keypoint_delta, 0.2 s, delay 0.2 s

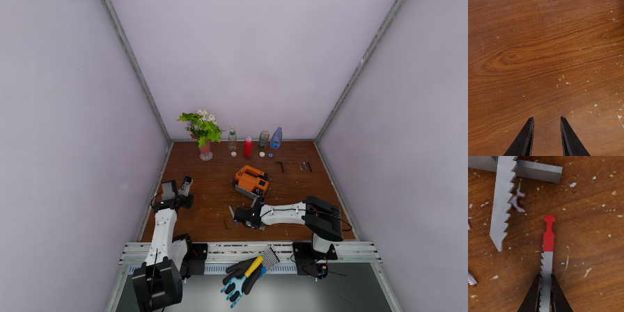R 122 881 271, 11 94 33, 94 1 -33, 12. L -233 783 353, 15 82 56, 97 0 -25, 29. Camera 895, 1 78 63, 100 -1 0

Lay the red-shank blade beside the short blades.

R504475499509501494499500497 L500500500505500499496500502
